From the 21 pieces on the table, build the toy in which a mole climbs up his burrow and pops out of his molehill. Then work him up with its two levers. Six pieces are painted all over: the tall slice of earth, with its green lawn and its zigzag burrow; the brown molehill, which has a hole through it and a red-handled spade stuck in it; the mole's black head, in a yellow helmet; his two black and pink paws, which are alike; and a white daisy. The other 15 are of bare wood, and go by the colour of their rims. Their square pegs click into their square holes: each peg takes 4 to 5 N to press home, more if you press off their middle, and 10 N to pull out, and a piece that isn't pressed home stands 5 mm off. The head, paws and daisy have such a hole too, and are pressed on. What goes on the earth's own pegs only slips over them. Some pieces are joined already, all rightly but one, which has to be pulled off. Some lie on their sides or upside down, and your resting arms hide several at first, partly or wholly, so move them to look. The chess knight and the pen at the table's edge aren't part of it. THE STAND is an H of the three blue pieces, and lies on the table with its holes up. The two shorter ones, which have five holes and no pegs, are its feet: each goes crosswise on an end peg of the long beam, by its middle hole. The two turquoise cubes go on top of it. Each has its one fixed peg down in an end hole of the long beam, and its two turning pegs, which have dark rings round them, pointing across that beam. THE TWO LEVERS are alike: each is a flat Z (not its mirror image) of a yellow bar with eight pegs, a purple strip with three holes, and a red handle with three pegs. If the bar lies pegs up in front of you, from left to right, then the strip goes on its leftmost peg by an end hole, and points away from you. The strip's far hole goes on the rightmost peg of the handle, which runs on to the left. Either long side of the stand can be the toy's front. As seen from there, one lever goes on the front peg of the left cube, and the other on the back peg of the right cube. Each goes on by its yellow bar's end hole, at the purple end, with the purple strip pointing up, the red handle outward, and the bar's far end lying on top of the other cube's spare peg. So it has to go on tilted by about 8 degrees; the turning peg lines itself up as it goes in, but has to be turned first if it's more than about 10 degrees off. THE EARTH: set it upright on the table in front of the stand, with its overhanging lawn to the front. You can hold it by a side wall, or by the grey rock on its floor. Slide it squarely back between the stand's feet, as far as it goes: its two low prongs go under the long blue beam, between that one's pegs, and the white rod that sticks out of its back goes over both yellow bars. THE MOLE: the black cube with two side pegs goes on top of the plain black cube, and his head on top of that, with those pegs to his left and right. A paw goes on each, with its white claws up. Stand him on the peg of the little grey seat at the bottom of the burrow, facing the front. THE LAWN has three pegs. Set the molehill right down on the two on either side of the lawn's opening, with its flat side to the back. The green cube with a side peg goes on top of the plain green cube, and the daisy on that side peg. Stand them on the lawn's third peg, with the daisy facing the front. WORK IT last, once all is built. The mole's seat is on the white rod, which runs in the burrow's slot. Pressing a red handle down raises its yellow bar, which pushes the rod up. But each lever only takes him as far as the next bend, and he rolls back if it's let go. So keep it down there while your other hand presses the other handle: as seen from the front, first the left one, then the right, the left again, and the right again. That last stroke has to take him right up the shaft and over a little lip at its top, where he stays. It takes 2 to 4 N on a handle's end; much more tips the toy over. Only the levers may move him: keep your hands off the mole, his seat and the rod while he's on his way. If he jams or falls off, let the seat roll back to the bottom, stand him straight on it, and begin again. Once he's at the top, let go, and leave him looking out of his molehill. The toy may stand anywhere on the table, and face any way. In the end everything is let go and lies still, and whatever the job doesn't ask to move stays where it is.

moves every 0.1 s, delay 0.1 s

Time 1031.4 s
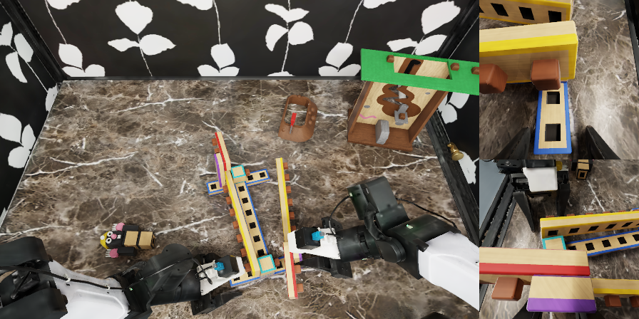C558 R524659286423564498497499600031 L496678279580557519524499403056

L505497508502498498500
L504497507502498499500
L504497507502498499500
L503497507502498499500
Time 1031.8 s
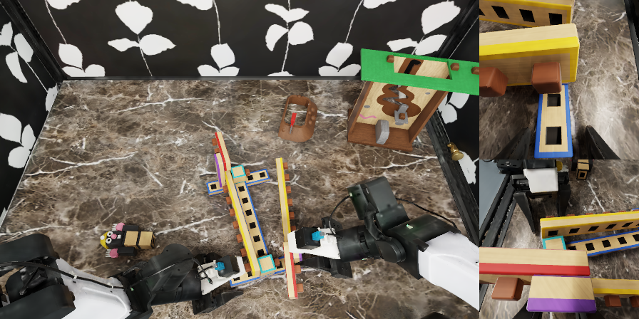C558 R524659286423564498497499600031 L497678279580556519524499403056

L503497506
L503497506
L503497506
L503497506
L503497506
L503497506
L503497505
L503497504
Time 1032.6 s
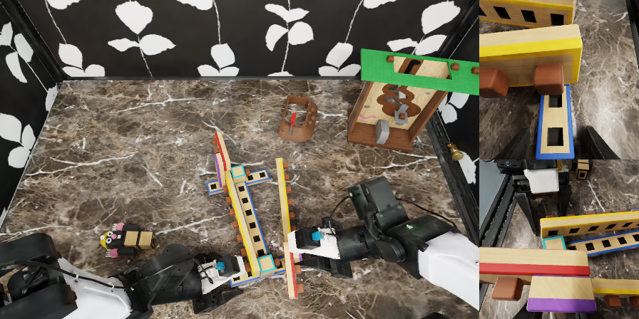C558 R524659286423564498497499600031 L497678280580556520525500403056

L503497503
L503497503
L503497503
L502497503
L502497502
L502497502
L502497503
L502497502
L502497502
L502497502
L502497502500499499460
L502497502500499499460
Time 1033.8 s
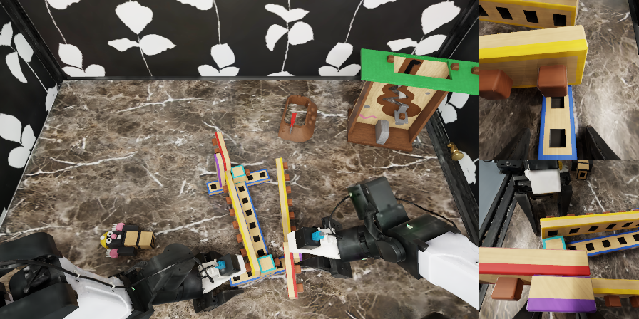C558 R524659286423564498497499600031 L497678281580556521525500403047

L502497502500499499462
L502497502501500499470
L502497502501500499470
L502497502501500499470
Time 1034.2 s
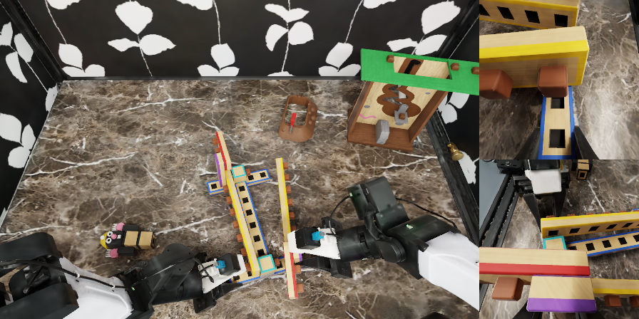C558 R524659286423564498497499600031 L497678281580556521526500403031

L502497502
L502497502
L502497502
L502497502
L502497502
L502497501
L502497501
L502497501
L502497501
L502498501
L502497501
L502498501
L502498501
R496501498501499500490 L502497501
R493502497502498499490 L502497501
R493502497 L502497501
R493501501 L502498501
R494501504503502499490 L502498501
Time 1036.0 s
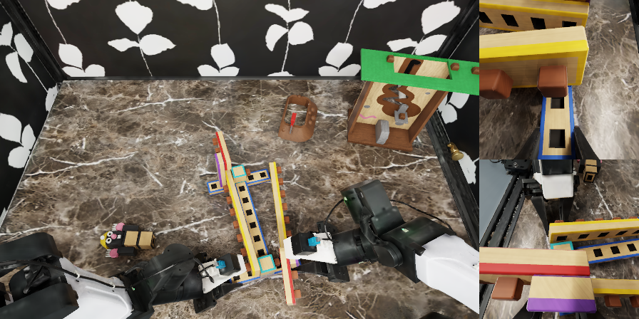C558 R522659284423563495493500600031 L497678280580556521526500403031

R495501505503502498490 L502498501
R495501506503503498490 L502498501
R493501506503503499490 L502497501
R493500506503502500490 L501498501
